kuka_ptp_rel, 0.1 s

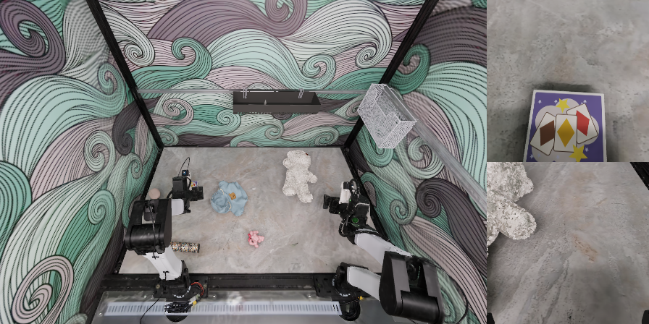R joints -11 68 18 20 -4 -1, 331 -353 96, 87 -9 -49, -12 -99 -3, 97. L joints 5 99 40 16 1 1, 415 332 31, 73 4 -68, 6 -100 0, 92. Camera -120 74 881, 64 -1 -76, -1 -100 0

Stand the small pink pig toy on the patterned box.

R: PTP_REL {A1 -1.89, A2 -1.44, A3 0.13, A4 -3.03, A5 -1.47, A6 -0.96}
R: GRIP(91.9)
L: PTP_REL {A1 -0.10, A2 0.24, A3 -0.27, A4 0.61, A5 -0.17, A6 -0.11}
L: GRIP(89.6)
